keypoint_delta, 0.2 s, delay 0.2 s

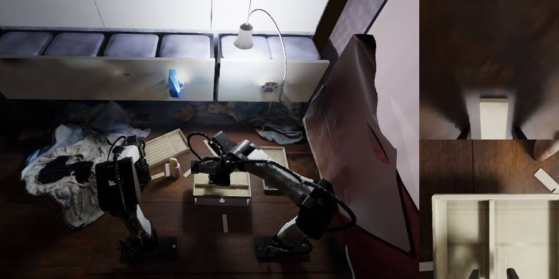R 24 780 344, -41 91 -1, 2 2 100, 21. L -273 930 410, 0 100 -1, -36 1 93, 32. Camera 943, 2 83 56, 100 -2 0

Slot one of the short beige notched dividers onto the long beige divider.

R500499500500500496500500505 L500503500504500495500500503
